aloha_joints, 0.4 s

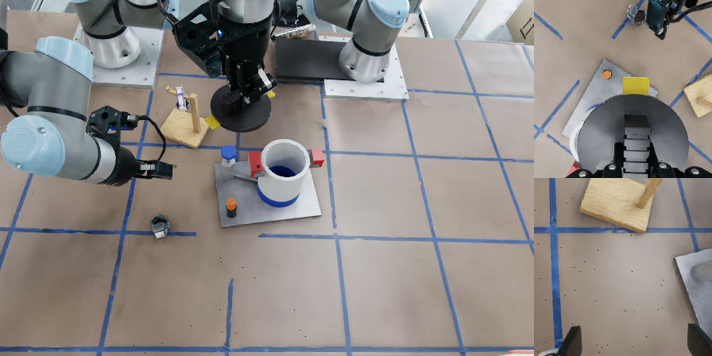R joints 88 -73 104 -98 -73 -182, 462 -186 107, -37 31 -88, 13 95 28, 88. L joints -117 -98 -82 -89 90 23, 432 -2 329, 0 0 -100, -77 -64 0, 21. Camera 861 -7 811, -49 8 -87, 1 100 9
[-2.048, -1.719, -1.438, -1.557, 1.574, 0.398, 0.24, 1.529, -1.280, 1.809, -1.704, -1.282, -3.178, 1.00]

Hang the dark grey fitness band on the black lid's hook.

[-2.048, -1.719, -1.438, -1.557, 1.574, 0.398, 0.00, 1.686, -1.233, 1.799, -2.093, -1.537, -3.384, 1.00]
